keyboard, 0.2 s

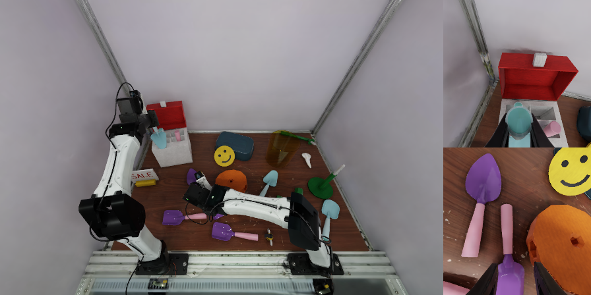R -56 692 309, -7 79 62, 88 -24 40, 37. L -329 456 563, -16 47 87, 97 -7 22, 24. Camera 800, -1 77 64, 100 1 0

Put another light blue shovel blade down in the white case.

L> d3 f11 w7 i1 e1 j1 x24
